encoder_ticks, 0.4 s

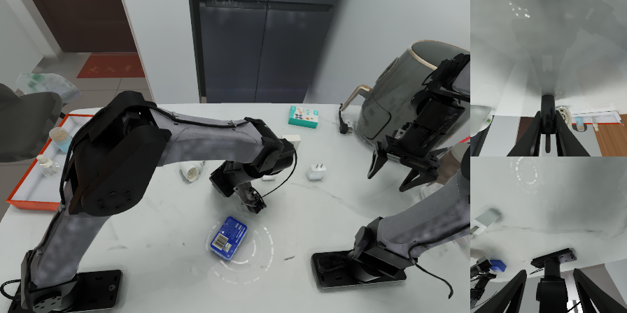R joints -31 88 67 -88 -1 0, 160 -400 126, -27 19 -94, -53 -85 -2, 70. L joints -65 131 101 -71 -28 67, 239 -8 32, 35 36 -86, -70 71 1, 20. Camera -84 -2 563, 60 -8 -79, -9 -100 4
1692,3050,2813,1050,2041,2053,70,1308,3539,3196,1237,1733,2812,20

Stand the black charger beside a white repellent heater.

1692,3050,2813,1050,2041,2053,70,1308,3539,3196,1235,1733,2812,18
